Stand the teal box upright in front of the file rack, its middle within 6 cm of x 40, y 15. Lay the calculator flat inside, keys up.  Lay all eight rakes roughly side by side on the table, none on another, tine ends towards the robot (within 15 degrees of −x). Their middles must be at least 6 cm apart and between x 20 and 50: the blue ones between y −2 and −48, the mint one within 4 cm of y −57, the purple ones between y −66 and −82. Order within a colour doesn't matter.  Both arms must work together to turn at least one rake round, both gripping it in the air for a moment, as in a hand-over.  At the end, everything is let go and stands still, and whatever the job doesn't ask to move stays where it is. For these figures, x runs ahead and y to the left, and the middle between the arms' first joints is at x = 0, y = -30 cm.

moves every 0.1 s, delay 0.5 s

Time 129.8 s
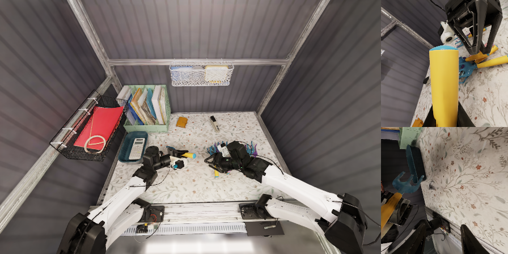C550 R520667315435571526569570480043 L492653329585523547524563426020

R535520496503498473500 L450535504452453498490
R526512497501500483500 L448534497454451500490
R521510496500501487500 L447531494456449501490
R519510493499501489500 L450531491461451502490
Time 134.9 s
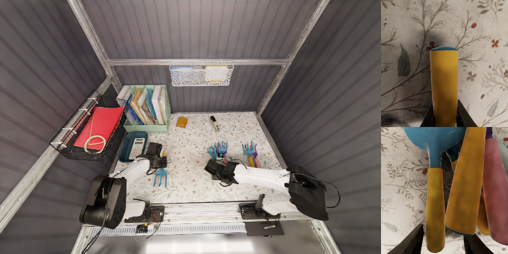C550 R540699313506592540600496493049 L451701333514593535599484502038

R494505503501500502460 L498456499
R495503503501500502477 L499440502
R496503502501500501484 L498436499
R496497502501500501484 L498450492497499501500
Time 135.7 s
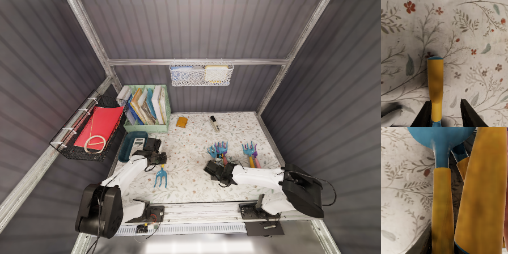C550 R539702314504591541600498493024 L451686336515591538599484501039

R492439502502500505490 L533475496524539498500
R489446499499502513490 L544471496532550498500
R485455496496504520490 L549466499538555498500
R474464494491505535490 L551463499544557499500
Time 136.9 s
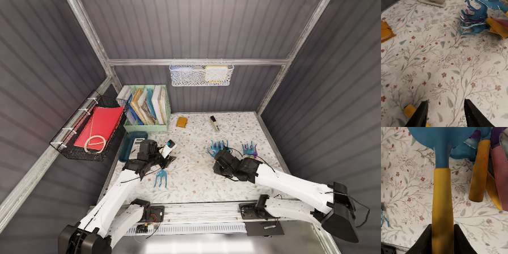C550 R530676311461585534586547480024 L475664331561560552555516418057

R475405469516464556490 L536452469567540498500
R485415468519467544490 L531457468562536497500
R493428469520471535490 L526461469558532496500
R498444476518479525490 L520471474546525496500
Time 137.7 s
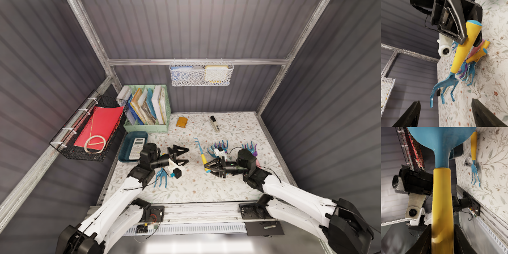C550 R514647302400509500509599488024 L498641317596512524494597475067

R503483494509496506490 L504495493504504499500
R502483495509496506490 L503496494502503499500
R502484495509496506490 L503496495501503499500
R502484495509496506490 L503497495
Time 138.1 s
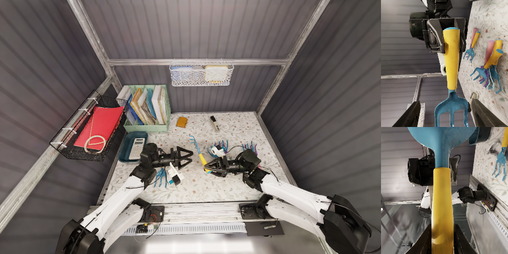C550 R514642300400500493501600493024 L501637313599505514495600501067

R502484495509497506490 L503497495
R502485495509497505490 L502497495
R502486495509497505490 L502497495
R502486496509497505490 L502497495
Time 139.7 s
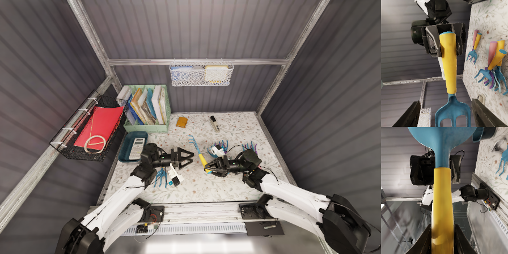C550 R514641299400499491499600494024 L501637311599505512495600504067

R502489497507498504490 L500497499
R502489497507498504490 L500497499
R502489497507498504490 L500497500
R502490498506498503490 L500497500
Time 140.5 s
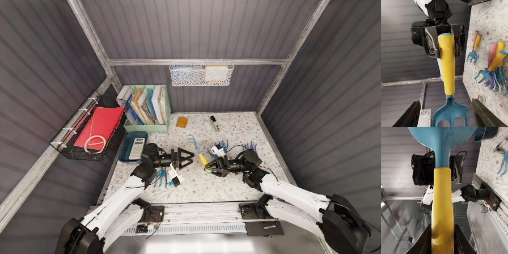C550 R514640299400498490498600496024 L502637311599505511495600504067

R500497500 L500497500
R500498500 L500498500
L500498500
L500498500
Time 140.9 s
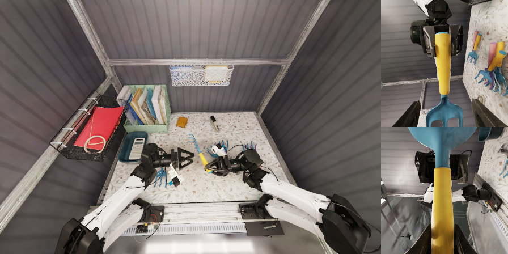C550 R515639298401496489496600500024 L502637311599505511495600503067

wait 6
L505499500501500499500
L511499500502501498500
L522501502502501496500
L531504506501499495500
L537505509501498496491
L537503511501496496491
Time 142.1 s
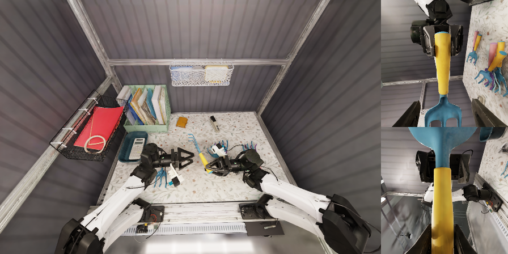C550 R515639298401496489496600500024 L502636310599504510496600503067

L529500513502494497492
L521495514502493497500
L511494513503494498500
L505497511501495499500
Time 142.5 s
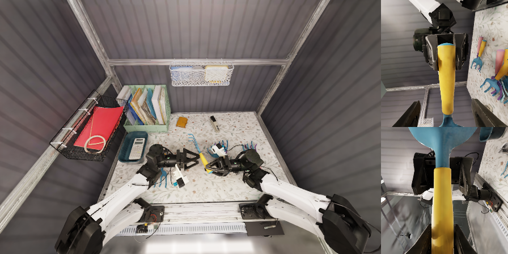C550 R515639298401496489496600500024 L511637308600500504499600505064

L502500509500496500460
L502503507500496500460
L502503507500497500470
L502501506500497500486
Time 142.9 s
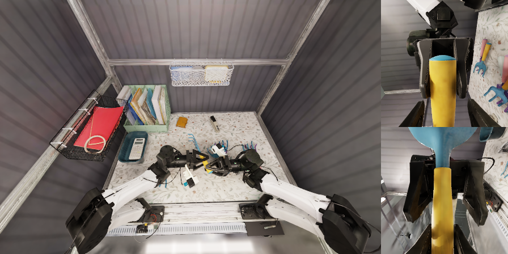C550 R515639298401496489496600500024 L520637309600498505501600506057

R499502500 L502502506500497500487
R499502500 L502502506500497500487
R500502500499500499533 L502501506
R501502500499500499533 L502501506
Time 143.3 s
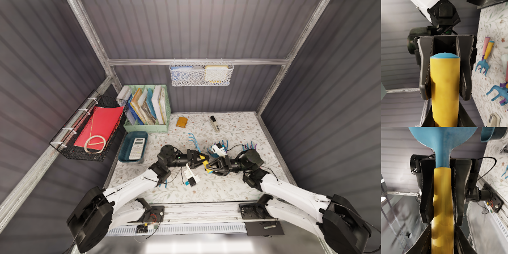C550 R515638298401495489495600501024 L520637310600498506501600506021

R507502501499500499524 L494502505
R514502501 L487502505
R524507508496504497500 L474504505497496500490
R530515512493507494500 L462507504493495501490
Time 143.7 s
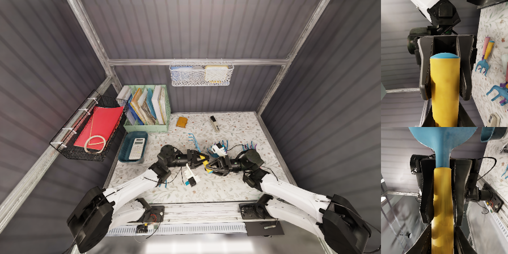C550 R515638298401495489495600501032 L520637310600498506501600506021

R524531526485517484500 L464517509478491503490
R514546536478525475500 L472524513464488504490
R508559542477531463500 L482534519449484506490
R509567547478535453500 L485542526440479507490
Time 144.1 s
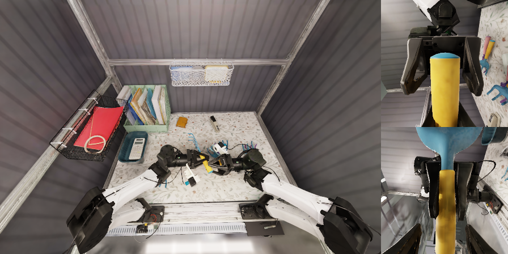C550 R519636300401494492493600505056 L518635311600497508502600507021

R517577538483532442486 L485545530436473507490
R527584530485528434486 L483542532436468506490
R541583518489520428493 L481540532437464505490
R551574509493513425500 L479543530438462505490
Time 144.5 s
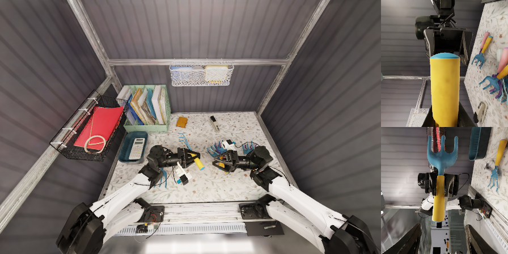C550 R524640311401508513507600494056 L508636314599501517502599484021

R558561502496505425500 L476546527439458506490
R562551497497500425500 L473549525441456507490
R561542494498496434500 L469548520444453507490
R557535492498495443500 L467547517447450508490
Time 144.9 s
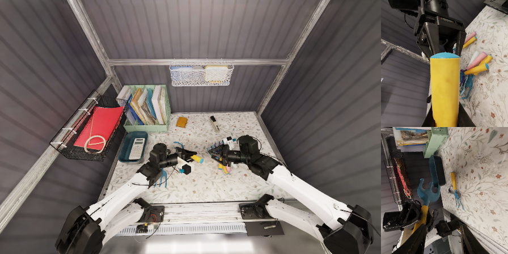C550 R524655323425557533551582475042 L505647323591522534508573432021

R547529491498496458500 L463546513451447509490
R535524492498497471500 L461545510455444511490
R524516494499499482500 L456543507460441513490
R519513493498499487500 L453541505464439515490
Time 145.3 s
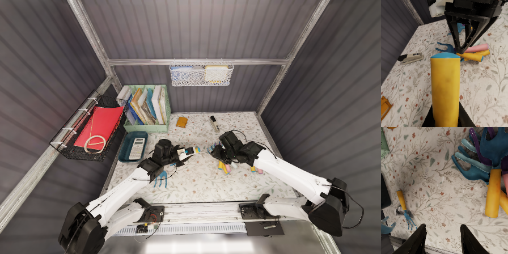C550 R533669327474591534590535474042 L499658332573550546538527411021

R516513491497500489500 L451539503471441517490
R515513490496500490500 L451539500476443518490
R514514490496500490500 L458545497483455516490
R514514490496500490500 L466551496489467514490
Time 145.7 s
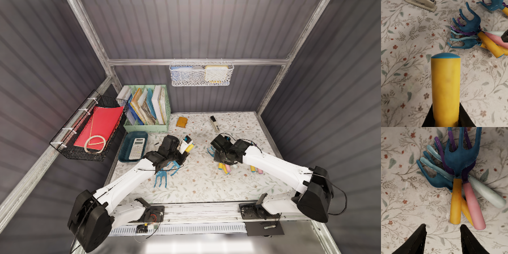C550 R541675327499594534597509477042 L490670336545576547577494436021

R514514490496500490500 L476549496494480510490
R514513489496500490500 L482549496497489508490
R514513489496500491500 L488537498499494506490
R514513489496500491500 L491527501501497505490
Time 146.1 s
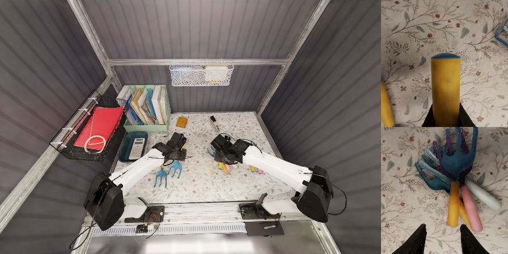C550 R541675327500594535597508477042 L478682337509593537599495489021

R513513489496500491500 L492517502501498504490
R513513489496500491500 L491513501501499504490
R513513489496500491500 L490512498499499505490
R513513489496500491500 L489513497499499506490
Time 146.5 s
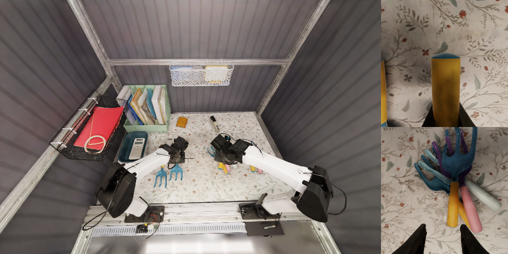C550 R542675327501594535597508477042 L475694335500595532600499501021

R513513489496500491500 L488513496498499506490
R513513489496500491500 L488513495498499506490
R512511491496500492500 L488513495497499507490
R509507494497500494500 L487513494497499507490
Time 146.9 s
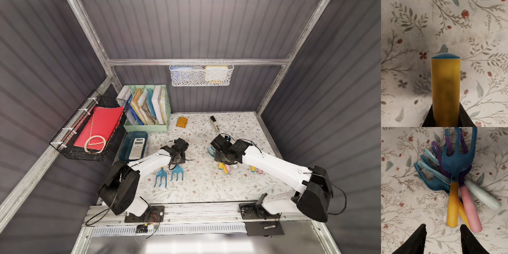C550 R542675327501594535597508477042 L476695337502594535600497502021

R506503497499500497500 L487512494497499507490
R504501498 L488511495498499506490
R503501498 L488511495498499506490
R502500498 L488511495498499506490
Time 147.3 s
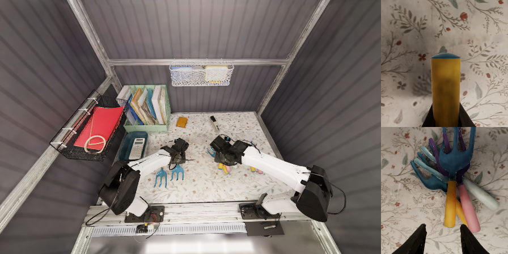C550 R543677325505594533597503478042 L476695337502593536600497502021

R502500499 L488511495498499507490
R502500499 L488511495498500507490
R502500498 L489510495498500506490
R502500498 L490509495498500505490
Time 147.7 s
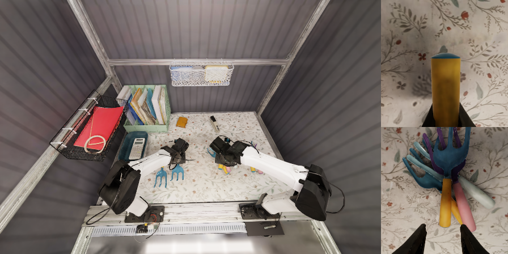C550 R544678325507594532597501477042 L476696337502594535600497502021

R502500499 L491509495498500505490
R501499499 L491508496498500505490
L491508496498500505490
L491508496498500505490
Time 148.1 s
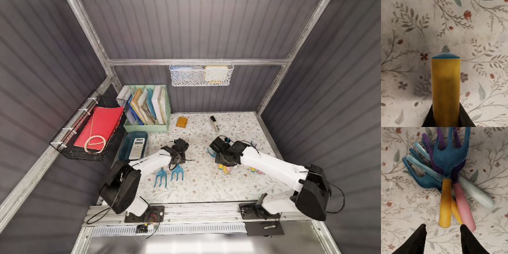C550 R544678325507594532597501477042 L475696337500594535600498503021

L491508496498500505490
L491508496498500505490
L492507496498500504490
L494505496498500503490
L496502497
L497501498
L497501498
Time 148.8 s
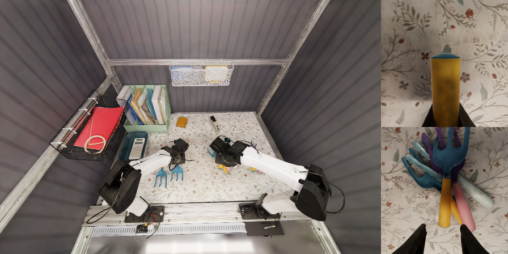C550 R544678325507594532597501477042 L474697336499594535600500503021

L498501498
L498501498
L498501498
L498501498
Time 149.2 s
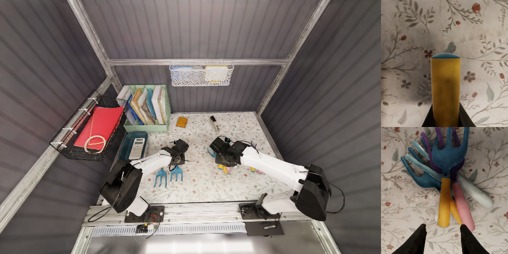C550 R545678325508594532597500478042 L473698336497594534600502503021

L498501498
L498501499
L498501499
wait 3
R499504500 L504504500
R499509499501501500500 L508508500
R498521498503502499500 L509510500
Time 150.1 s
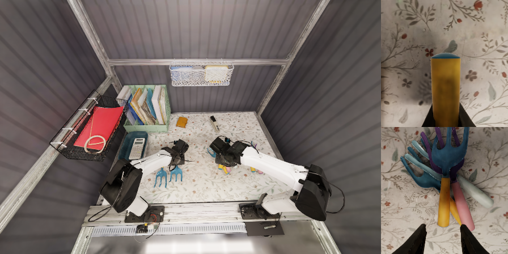C550 R545678325507594532597500478042 L473698335497594533600503503021

R497531497504503499500 L511508502
R495536500505503500500 L509505503503499498490
R494536504505504501500 L507504504503499498490
R494529507504504502500 L505502504503499498520
R494523507503503502500 L504501504502499498520
R495516507502502502500 L504501502501499498515
R496515505 L503501501
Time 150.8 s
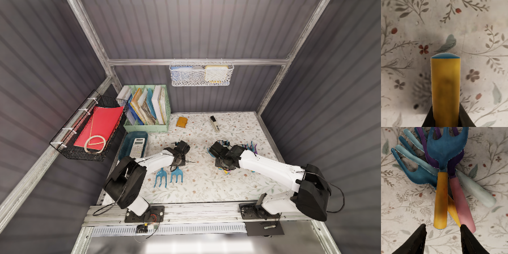C550 R545686321510594533597497478042 L475702335495595531600504501021

R498515503 L503494501
R500515502 L503488501
R500513502500502499465 L503471501
R500512502500502499465 L503455501
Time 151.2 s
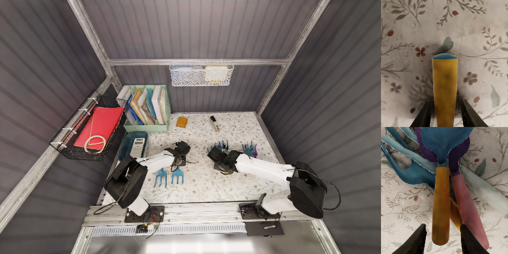C550 R544692322510593536597499476042 L475702335496594533600504502039

R501511501500502499483 L505439503502499498500
R501511501499501500484 L504431502503499497500
R501504500499501500484 L501443498
R500498500499501500484 L498457494
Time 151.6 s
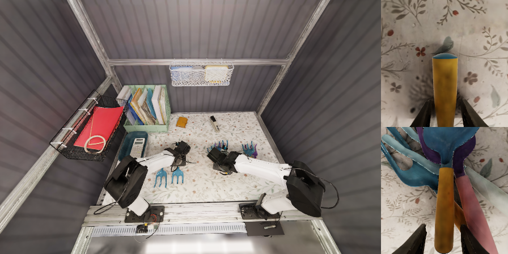C550 R544694323509593536597500476024 L474702334495595531600505502039

R500483499 L501473491500505499500
R499467500 L505480492502511496500
R497452500 L515478493508526491500
R496445499500501503490 L523475493512539486500
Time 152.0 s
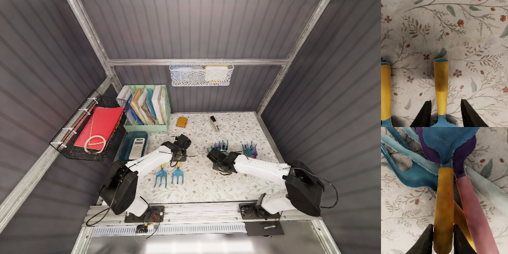C550 R544694323510593537597500476024 L476683338497594535600502502039

R490454495499503512490 L530471493518550484500
R485464491497504521490 L536466496523556482500
R471474488495504537490 L538462498530558483500
R458477490495503550490 L538459497535559484500
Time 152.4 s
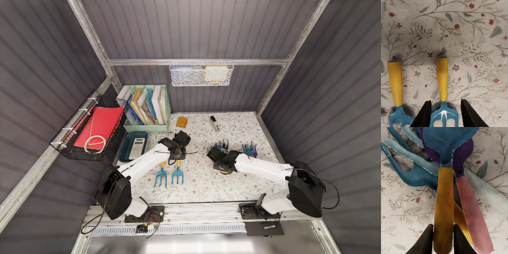C550 R543687324509592537597500476024 L476678335500594535600502494039

R449475490495500560490 L537455495541557486515
R442470489496496565490 L536452493546556486515
R438456487498488568490 L534449491550554487522
R437443486501482570490 L531447489553552488514
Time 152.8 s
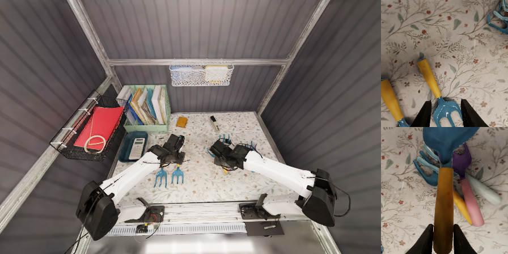C550 R540673322495592538595516474024 L482673332530586541586495448039

R444431480505474568490 L528445487557549489508
R451422472509468566490 L526445483560547489500
R462419465513464558490 L523445479562544490500
R473419460517462552490 L520445477564542490500
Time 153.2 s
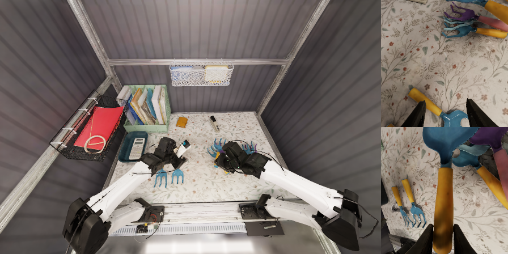C550 R530669316448579534573561470024 L490666329560568543549512414060

R484428463519466542490 L516447474565539491500
R492440467518471533490 L513449472566536491500
R497456475515479523490 L511454471562532491500
R500467482513485516490 L508457471558529491500
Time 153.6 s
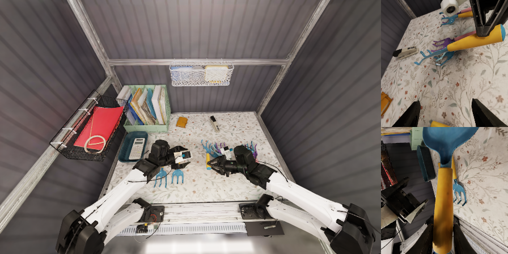C550 R517656308407531517528594480024 L497655324583541538509558419067

R502477488511490511490 L506464475548523492500
R502485492508493507490 L503469478540519493500
R502490495506495505490 L502476482528514495500
R502493496505496504490 L500481486519510496500
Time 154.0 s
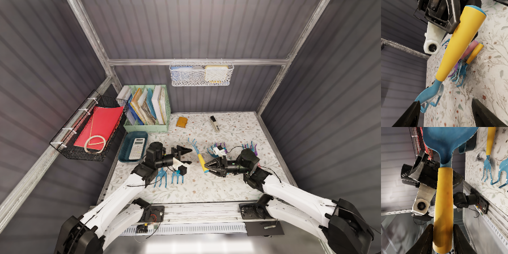C550 R514644301400505498505600492024 L501646318594521527493589455067

R502494497505497504490 L500485489512507496500
R502494498505497503490 L499486491509506496500
R502495498505497503490 L499487492507505496500
R502495498505497503490 L499489492505504497500
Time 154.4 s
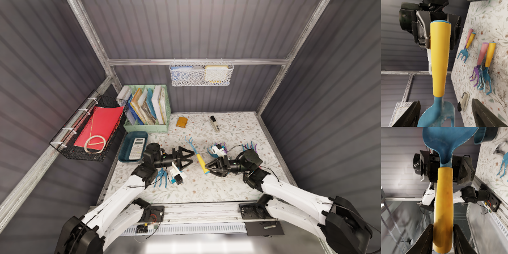C550 R514640299400498492499600496024 L502640313598509516492599493067

R502494498505497503490 L499490492504504497500
R502495498505497503490 L499490492504504497500
R502495498505497503490 L499490492504504497500
R502495498505497503490 L499490493504504497500
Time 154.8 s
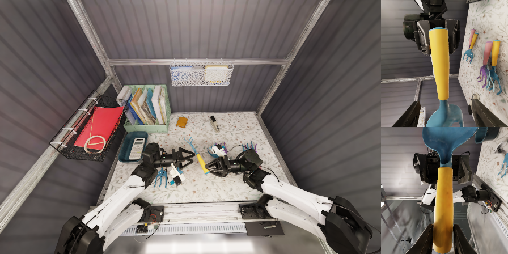C550 R514640299400498492498600496024 L502639312599507513493600500067

R502495498505497503490 L499490493503504497500
R502494498505497503490 L499490492503504497500
R502495498505498503490 L499490493503503497500
R501495498504499502490 L499491493503503497500
R501496499503499502490 L499491493503503497500
R501496499503499502490 L499491493503503497500
R501496499503499502490 L499490493503503497500
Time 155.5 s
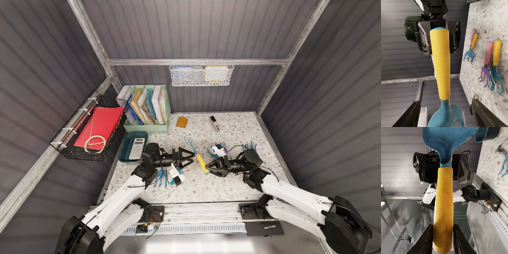C550 R514639298401497490498600497024 L502639312599507513493600501067

R501497500503499502490 L499490493503503497500
R501497500503500502490 L499490493503503497500
R501498500 L499490493503503498500
R501498500 L499490493503503498500
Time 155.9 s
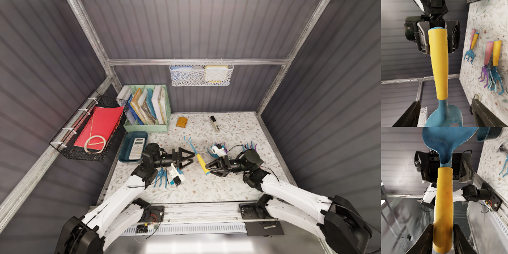C550 R515639298401497490497600498024 L502639312599507513493600501067

R500497500 L499491493503503498500
R500497500 L499491494503503497500
R500497500 L500491494502503497500
R500498500502500501490 L504492494502505495500
